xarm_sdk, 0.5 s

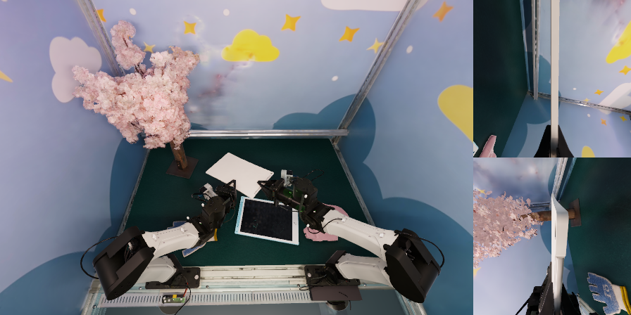R 287 -33 228, 61 76 -21, -17 -13 -98, 5. L 301 75 212, 92 -37 -10, 16 13 98, 5. Camera -128 76 900, 63 -2 -77, -2 -100 1
right.set_servo_cartesian([287.3, -33.4, 228.3, -102.1, 2.6, -39.3])
right.set_gripper_position(41)
left.set_servo_cartesian([300.7, 74.9, 212.5, 95.8, 10.0, 69.1])
left.set_gripper_position(43)

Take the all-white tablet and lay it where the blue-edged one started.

right.set_servo_cartesian([287.8, -32.0, 230.3, -101.6, 2.1, -39.0])
right.set_gripper_position(0)
left.set_servo_cartesian([300.3, 74.7, 211.2, 96.1, 9.0, 68.7])
left.set_gripper_position(0)
